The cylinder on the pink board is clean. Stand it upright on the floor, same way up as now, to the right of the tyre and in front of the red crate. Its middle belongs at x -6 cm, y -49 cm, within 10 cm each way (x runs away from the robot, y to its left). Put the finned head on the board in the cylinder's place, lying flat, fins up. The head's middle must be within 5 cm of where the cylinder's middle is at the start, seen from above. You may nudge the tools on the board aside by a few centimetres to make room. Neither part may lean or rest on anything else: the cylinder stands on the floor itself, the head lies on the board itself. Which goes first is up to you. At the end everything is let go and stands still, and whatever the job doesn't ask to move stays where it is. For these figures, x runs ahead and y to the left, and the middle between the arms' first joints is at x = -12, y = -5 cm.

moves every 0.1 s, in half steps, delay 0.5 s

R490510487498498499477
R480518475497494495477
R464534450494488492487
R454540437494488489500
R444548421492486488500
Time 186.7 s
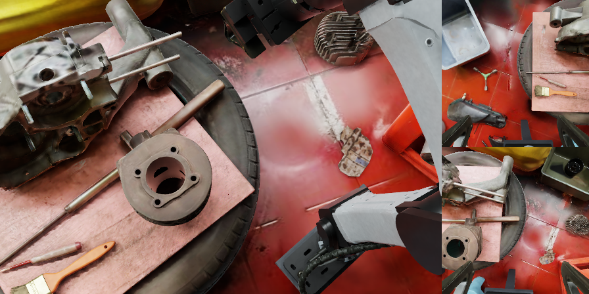C570 R511632343466587535575502567093 L399634248470589534578502563093

R440552417490488487500
R438558415492488485500
R437560417492490485500
R434562420489490482500
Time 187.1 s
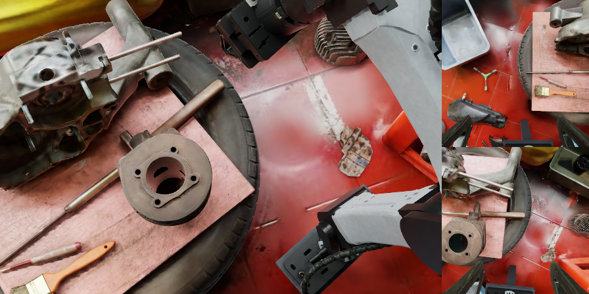C570 R506636337468590529570502572070 L399634248470589534578502563093

R432566423487490481500
R432570423489496482500
R432572420492502485500
R439562427494508489500
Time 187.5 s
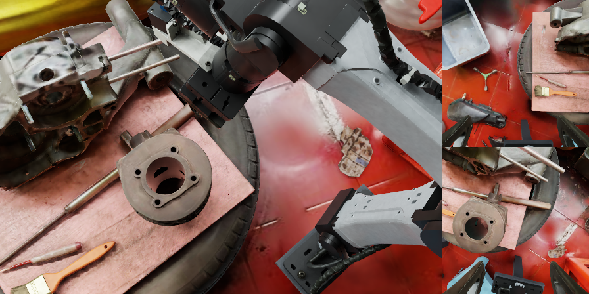C570 R495646321473594518558501581070 L399634248470589534578502563093

R443556438497512492500
R457544455498514493500
R466534468500512494500
R482520487500512497500
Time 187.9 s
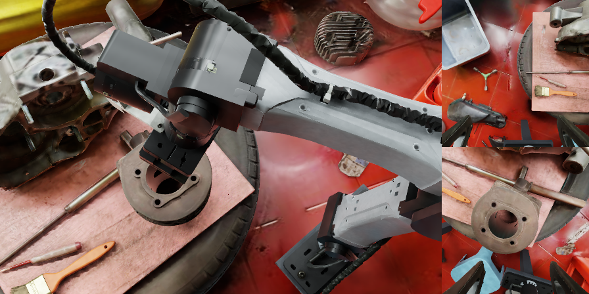C570 R484657306482598508549501587070 L399634248470589534578502563093

R491508498501508498500
R497500503502506501500
hold
hold
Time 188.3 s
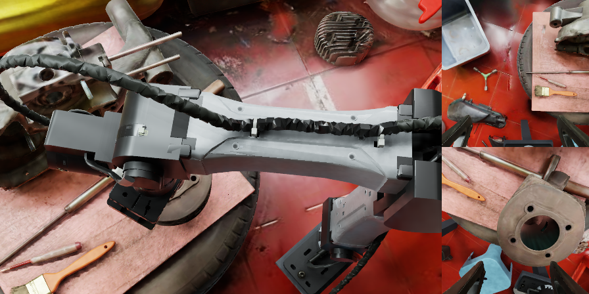C570 R475667293489599505549501587070 L399634248470589534578502563093

hold
hold
R499512504500502494500
R498522506496502489500
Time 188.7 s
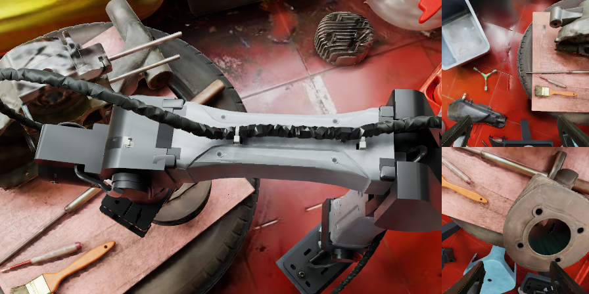C570 R474668293489599505552501586070 L399634248470589534578502563093

R495542506490502481500
R492554506485500477500
R493558505486500483500
R496552502489498491500
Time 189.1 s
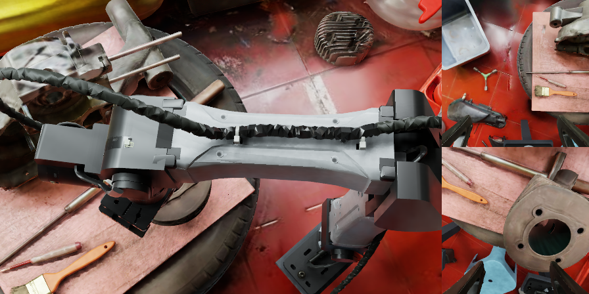C570 R474668293489599505552502585070 L399634248470589534578502563093

R497534497493498499500
R500536497494498500500
R498536499
R498536499
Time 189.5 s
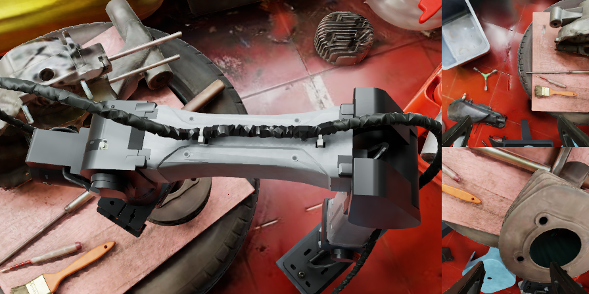C570 R473675294499600502553498585070 L399634248470589534578502563093

R498532499
R497524500
R498522499
R500522500
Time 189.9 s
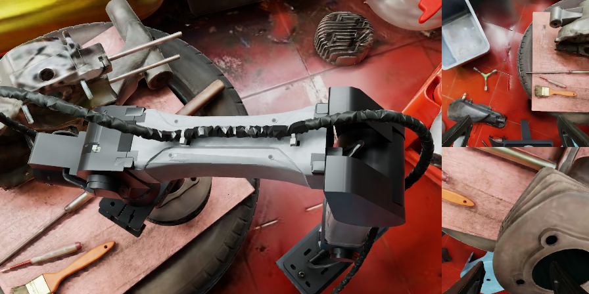C570 R473681294501600501553498585070 L399634248470589534578502563093

R503526500495498496500
R504528498495498496500
R504524498495498496500
R504518498495498496500
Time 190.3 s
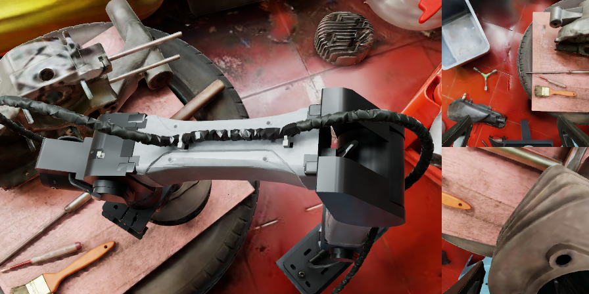C570 R472685294500600501553499585070 L399634248470589534578502563093

R504512498494498498500
R504510498494498498500
R507508498495498496500
R507508498495498496500
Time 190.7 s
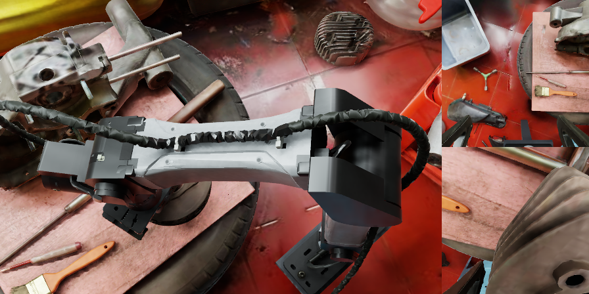C570 R472688294500600501553499585070 L399634248470589534578502563093

R507508498495498496500
R507508498495498496500
R507506498495498496500
R507506498495498496500
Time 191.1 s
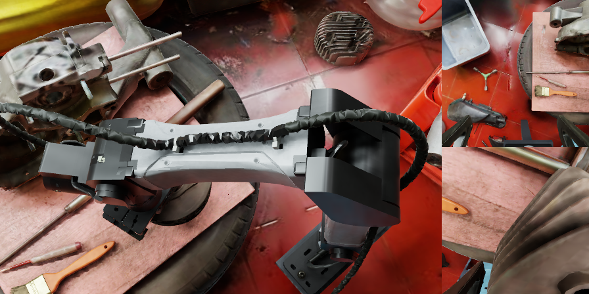C570 R472688294500600501553499585070 L399634248470589534578502563093

R507508498494498495500
R508508497494498495500
R507506498495498496500
R507506498495500496500
R507506498495500496500
R507506498495500496500
R507506498495498496500
R507506498495500496500
R507506498495500496500
R508506497495498496500
R508506497494498495500
R508506497494500495500
R508506497495500496500
R507506498495500496500
R507506498495500496500
R508506497495498496500
R508506497495498496460
R508506497494500495460
R504506495494498498460
R503506497494498498460
R503506497494498498460
R503506497494498498460
R498488506502498501490
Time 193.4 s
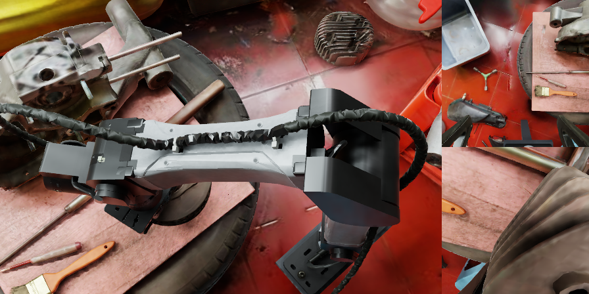C570 R472689295500600502553499585049 L399634248470589534578502563093

R493470515508498507490
R489454522514500512490
R484438531518500516490
R482414537523500520490
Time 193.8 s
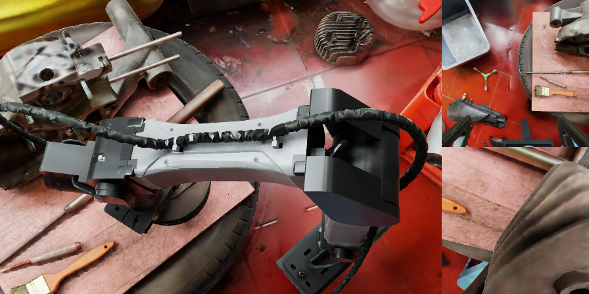C570 R472689294500600501553499585047 L399634248470589534578502563093

R479392543526500525490
R481380544526500525490
R482366542528500526490
R483358544528500526490
R486356546528500526490
R495358549529500525490
R504360551529500525490
R522368561530500523490
R536370568530502523490
R550370577532502525490
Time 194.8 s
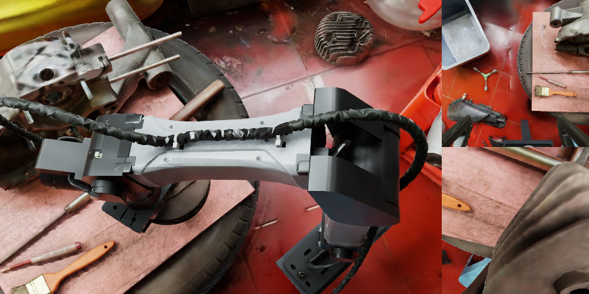C570 R472685294501600500553500585047 L399634248470589534578502563093

R563374580533500526490
R573384581534498522490
R578396578534498516490
R566404570534498513490
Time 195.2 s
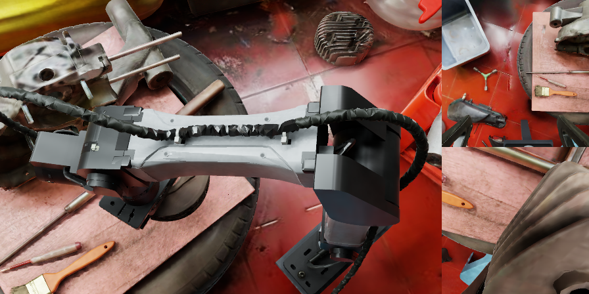C570 R472682295501600500553500585047 L399634248470589534578502563093

R552408566534496516490
R528410556536494520490
R512410550536494523490
R504412548536496523490
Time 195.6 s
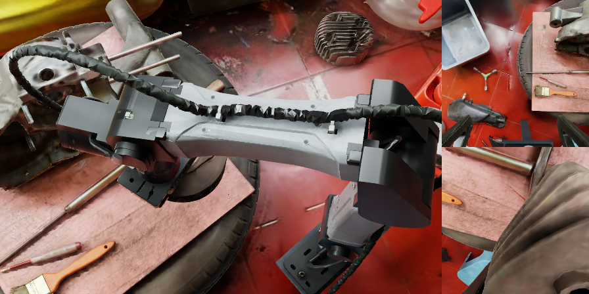C570 R481677302498600500555501583047 L399634248470589534578502563093

R502414547536496523490
R501414545536498523490
R503414545536500523490
R503414545536500523490
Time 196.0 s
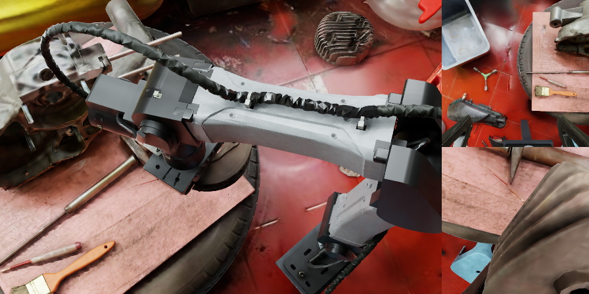C570 R488676305502600499555500584047 L399634248470589534578502563093

R503414545536500523490
R503414545536500523490
R502414547536500523490
R502414547536500523490
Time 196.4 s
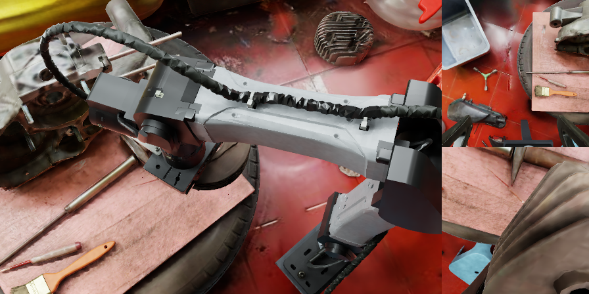C570 R487676305500600500553500585047 L399634248470589534578502563093

R511414552534506522490
R521414555536512520490
R536416563536522520490
R550416567534530519490
R571418574534540516490
R583420579535546514490
R594422578535548512490
R598424576534548506490
R580426566534536506490
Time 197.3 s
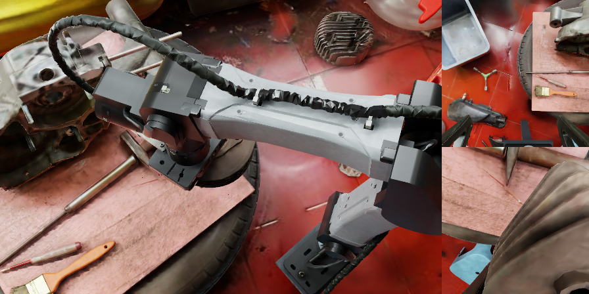C570 R490676307500600500557500582047 L399634248470589534578502563093

R576430562534538503490
R574434561534540503490
R580434563536548502490
R591436565535552499490
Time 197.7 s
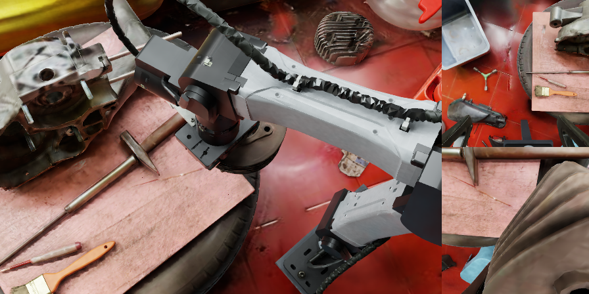C570 R502675314499600500577501564047 L399634248470589534578502563093

R598436563535554496490
R605438562533552492490
R605444559532552491490
R605452556530552489490
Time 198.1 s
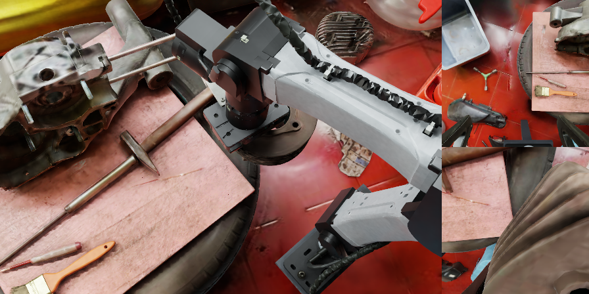C570 R509674319500600499587501549047 L399634248470589534578502563093

R600464549530550486490
R596474548530550486490
R584492546530544484490
R577506548530540484490
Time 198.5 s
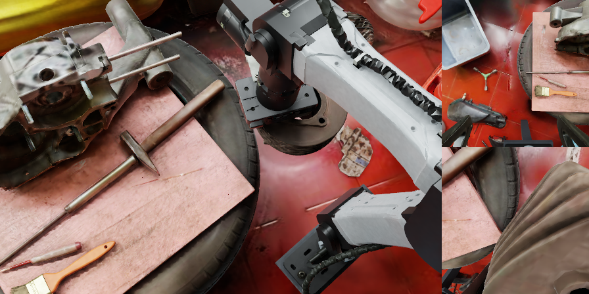C570 R520674325499600500598501522047 L399634248470589534578502563093

R566504546530530484490
R559512545528526482490
R552518544527524481490
R546522545527522481490
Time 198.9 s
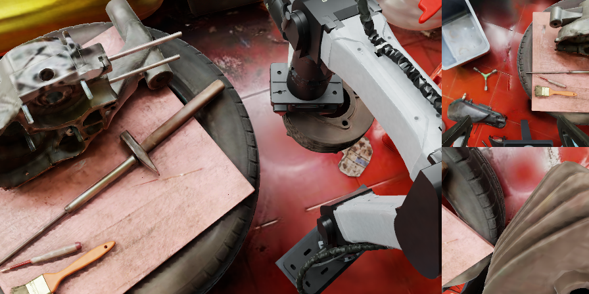C570 R532679330500600498600500492047 L399634248470589534578502563093

R546530545523522480490
R547532546523524480490
R546532548523524480490
R546534548523524480490
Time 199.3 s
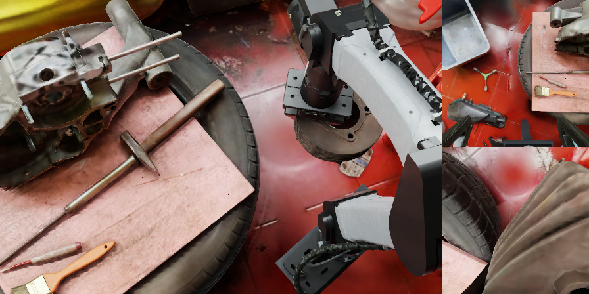C570 R536689331500600499598500479047 L399634248470589534578502563093

R547538546521524479490
R547540546518524479490
R549544542518524479490
R548546539515522479490
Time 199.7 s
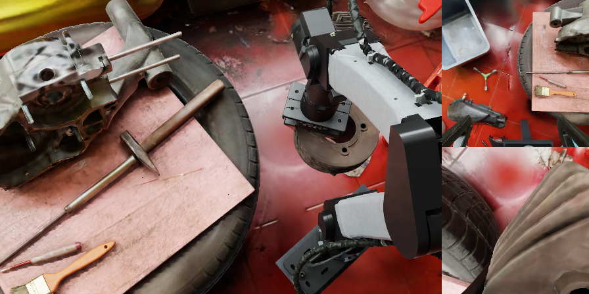C570 R539703330500600498595500468047 L399634248470589534578502563093

R547540538515520479490
R547538535514522478490
R546538532513522479490
R545532528511518478490
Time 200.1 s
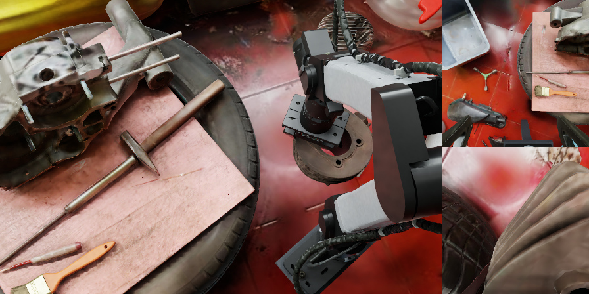C570 R540715331500600498591500459047 L399634248470589534578502563093

R544526525508514478490
R540522521508508478490
R540520518507506477490
R541522514504504477490
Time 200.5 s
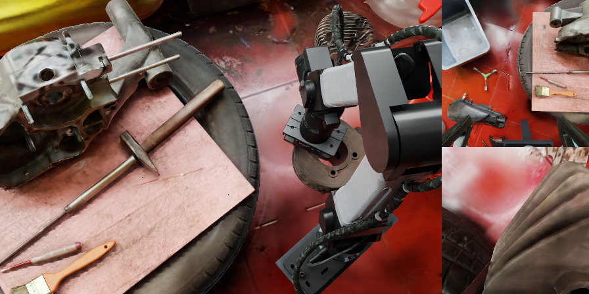C570 R542726330500600498587499451047 L399634248470589534578502563093

R540524508502502476490
R540522505501502477490
R541520504501502477490
R541508504501502477490
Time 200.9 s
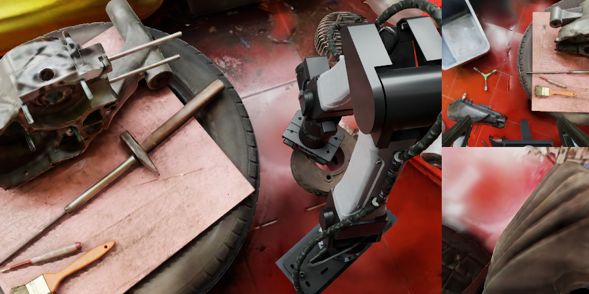C570 R543735332499600500584500446047 L399634248470589534578502563093

R534500503501502480490
R527494502500502484490
R527492499499502486490
R522492493496502489490
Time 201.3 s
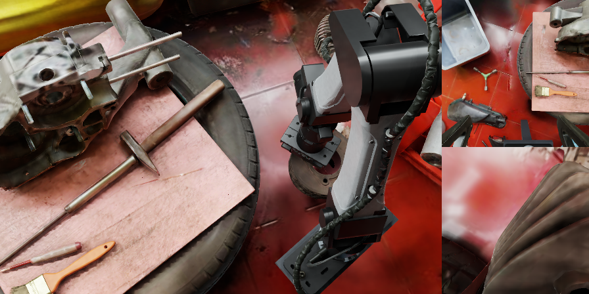C570 R543741332499600500584500446047 L399634248470589534578502563093

R519494490495502490490
R516496490497502492490
R512498489495502496490
R506500487496502499490
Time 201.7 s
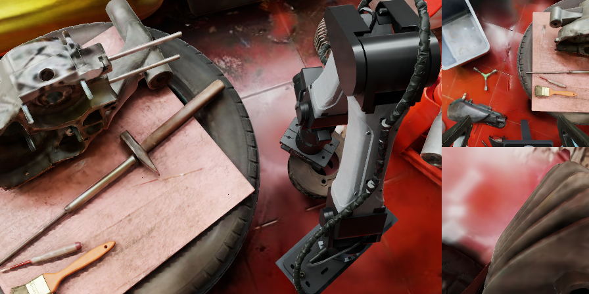C570 R542744333499600502584502445047 L399634248470589534578502563093

R503502487
R503502487
R506500487
R506500487
R506500487
R506502487
R506500487
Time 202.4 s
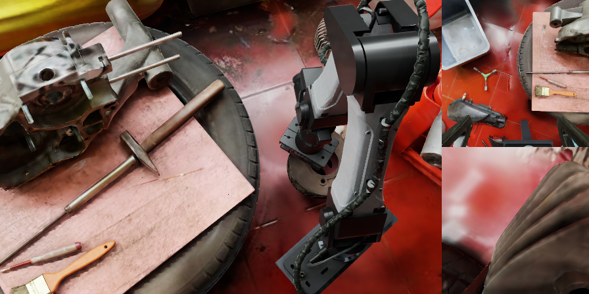C570 R542744333499600502584502445047 L399634248470589534578502563093

R506500487
R506500487
R506502487
R506500487
R506500487
R502500494497500500518
R500500500500500500518
R500480500500500500517
R501458498
R502418501
R503390497
R517402514497492497500
R531424535495484496500
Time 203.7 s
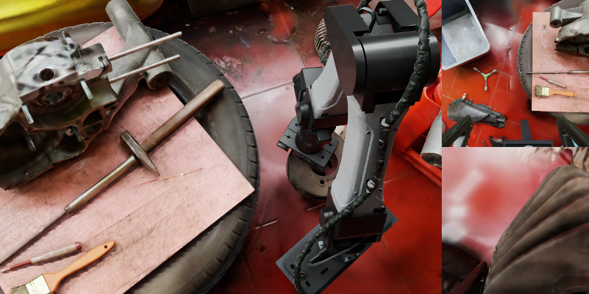C570 R542744333498600502583502445063 L399634248470589534578502563093

R550472561494474495519
R557500581497466492519
R561518597501458493510
R559522606505454494500
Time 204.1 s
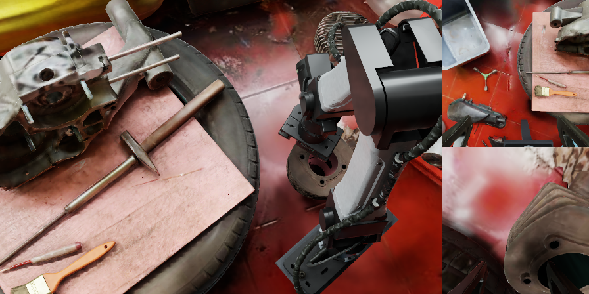C570 R542731336498600508583506445064 L399634248470589534578502563093

R560520617511454494500
R559518625514452493500
R558520626515452495500
R558520626514454496500
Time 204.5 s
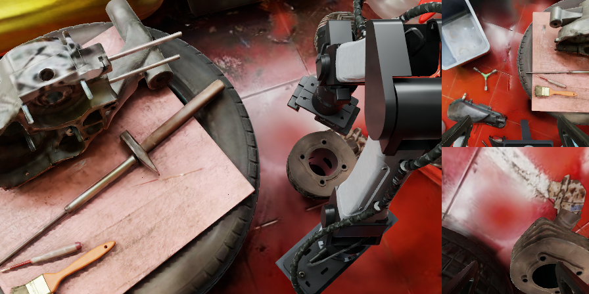C570 R549725349499600508587505452082 L399634248470589534578502563093

R556520625514454496500
R555520624513454498500
R548522615511454499500
R545524607510456501500
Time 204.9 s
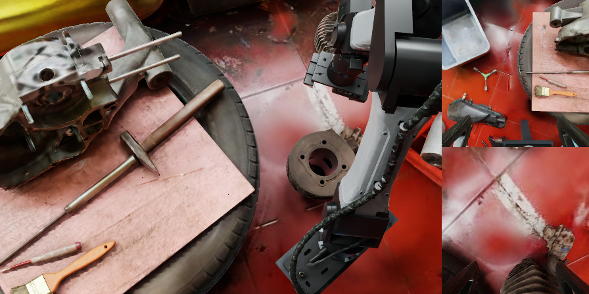C570 R559729367501599512595503469082 L399634248470589534578502563093

R533522581506462502500
R521518558503468503500
R506514526500478506500
R498510509498484506500
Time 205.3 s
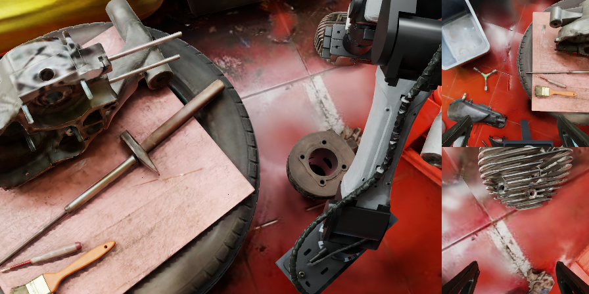C570 R570732388502598521599500487082 L399634248470589534578502563093

R494510498498490506500
R496510499499492507500
R497508503500494506500
R497508503500496506500
